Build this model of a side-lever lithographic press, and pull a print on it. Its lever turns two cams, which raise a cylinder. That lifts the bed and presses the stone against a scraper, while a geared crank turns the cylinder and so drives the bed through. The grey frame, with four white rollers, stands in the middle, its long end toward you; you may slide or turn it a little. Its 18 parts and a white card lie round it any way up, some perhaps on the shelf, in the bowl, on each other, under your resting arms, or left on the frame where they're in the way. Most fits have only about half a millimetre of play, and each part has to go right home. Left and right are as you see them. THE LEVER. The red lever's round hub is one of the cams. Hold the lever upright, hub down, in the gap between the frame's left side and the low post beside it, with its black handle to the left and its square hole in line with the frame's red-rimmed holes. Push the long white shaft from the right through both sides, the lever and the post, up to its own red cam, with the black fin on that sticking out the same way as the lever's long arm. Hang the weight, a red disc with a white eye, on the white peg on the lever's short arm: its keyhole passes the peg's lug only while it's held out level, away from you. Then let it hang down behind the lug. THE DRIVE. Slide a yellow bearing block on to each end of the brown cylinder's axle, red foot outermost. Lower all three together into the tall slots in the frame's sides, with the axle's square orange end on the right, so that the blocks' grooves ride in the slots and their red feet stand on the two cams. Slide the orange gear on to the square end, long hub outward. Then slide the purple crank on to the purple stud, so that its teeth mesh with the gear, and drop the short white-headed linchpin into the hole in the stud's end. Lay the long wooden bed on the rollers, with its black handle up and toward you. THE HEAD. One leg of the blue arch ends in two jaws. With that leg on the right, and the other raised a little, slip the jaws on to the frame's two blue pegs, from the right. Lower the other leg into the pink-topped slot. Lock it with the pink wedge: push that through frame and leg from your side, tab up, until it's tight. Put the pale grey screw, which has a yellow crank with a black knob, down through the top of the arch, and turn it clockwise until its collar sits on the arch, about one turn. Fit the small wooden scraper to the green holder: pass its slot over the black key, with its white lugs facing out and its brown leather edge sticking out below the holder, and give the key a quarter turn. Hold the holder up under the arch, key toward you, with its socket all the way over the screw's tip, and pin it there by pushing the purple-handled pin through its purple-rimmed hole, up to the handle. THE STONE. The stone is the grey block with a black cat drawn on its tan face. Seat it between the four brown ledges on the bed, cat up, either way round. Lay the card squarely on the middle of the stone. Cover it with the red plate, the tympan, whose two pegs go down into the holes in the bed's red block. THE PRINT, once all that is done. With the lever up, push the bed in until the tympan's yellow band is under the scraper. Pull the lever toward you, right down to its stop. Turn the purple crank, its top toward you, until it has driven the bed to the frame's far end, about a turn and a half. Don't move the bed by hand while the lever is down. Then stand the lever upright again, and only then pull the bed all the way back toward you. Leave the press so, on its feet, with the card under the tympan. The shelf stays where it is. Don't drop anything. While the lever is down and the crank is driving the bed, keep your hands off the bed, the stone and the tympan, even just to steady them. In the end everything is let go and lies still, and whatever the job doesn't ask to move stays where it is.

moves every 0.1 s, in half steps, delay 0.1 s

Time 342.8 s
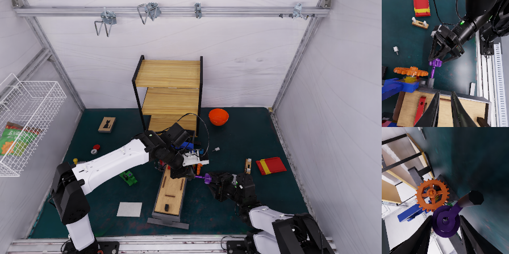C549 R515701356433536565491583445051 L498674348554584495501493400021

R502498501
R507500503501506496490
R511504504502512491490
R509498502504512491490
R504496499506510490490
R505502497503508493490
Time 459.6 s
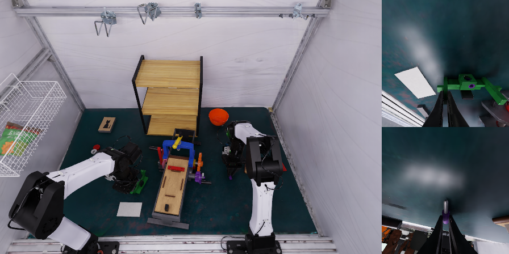C549 R541715367487591460597519512016 L431707347502600501537498593012

R500502502500500500517 L500502502500500500517
hold
hold
hold
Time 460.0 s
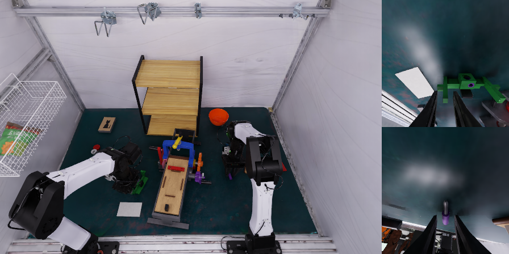C549 R541715367487591460597519512033 L431707347502600501537498593029

hold
R502492500498502499500 L497486495496500501500
R503484497495504497500 L493468489495500503500
R510466508499520488500 L497458495498500500500
R518450514501536479500 L501452506
R528440524509558467496 L502464508
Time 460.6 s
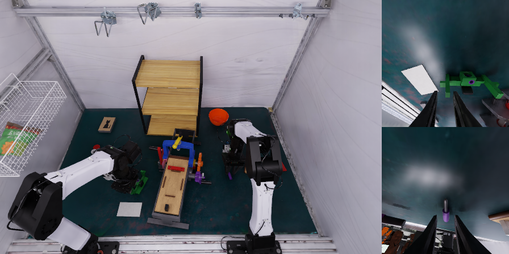C549 R541712370487592462599516506033 L430703346502600500537499593029

R538434530517576457500 L501480504
R544434531523590449500 L500490500
R545430534532600445500 L500494500
R546434538536604442500 L500492502
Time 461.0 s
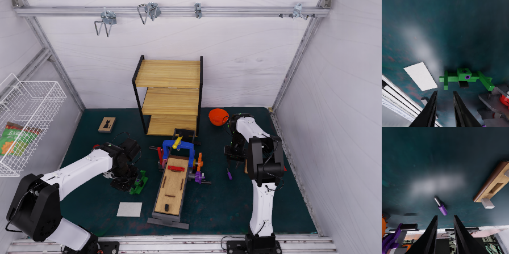C549 R546706374495596472595496469030 L430701346502600500537499593029

R547442540540606441500 L501494504
R549454542540608441500 L501494504
R547460540541608441500 L501496504
R547462542543606440500
